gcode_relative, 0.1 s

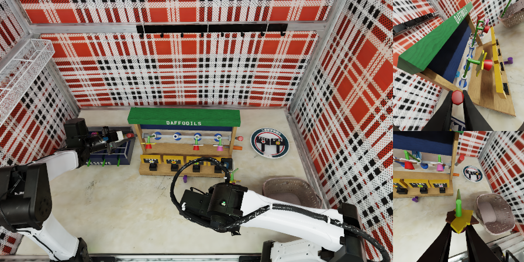R 182 -175 227, 72 -28 -63, -18 -96 22, 24. L 416 189 195, 46 -86 -21, -76 -26 -60, 19. Camera -130 -72 877, 64 1 -77, 0 -100 -1

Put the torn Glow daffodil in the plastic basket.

T1 G91 G1 X-3.6 Y-23.5 Z-4.8 A-1.2 B0.8 C-2.6 S0.0
T2 G91 G1 X0.0 Y0.0 Z0.0 A0.0 B0.0 C0.0 S0.0
